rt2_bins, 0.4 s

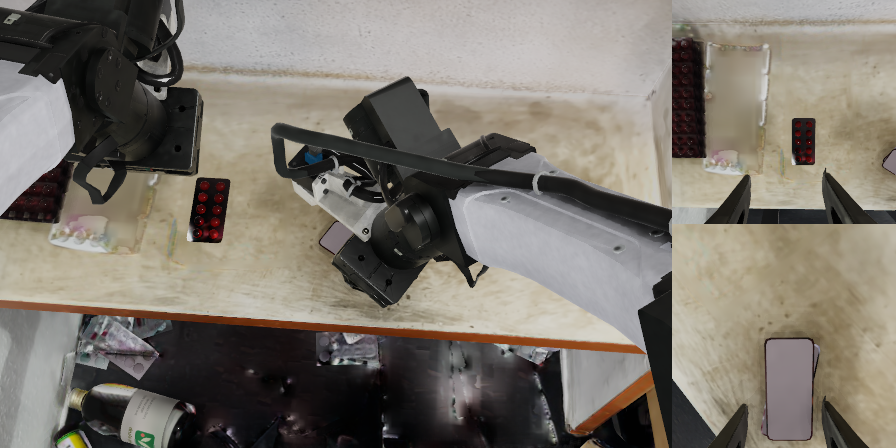R 287 -2 20, 16 28 -95, 85 -53 -1, 50. L 337 192 121, 36 1 -93, 1 -100 -1, 50. Camera 1 3 700, 43 4 -90, 8 -100 -1

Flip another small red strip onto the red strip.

0 128 129 128 128 128 128 116 128 128 128 128 128 128 116
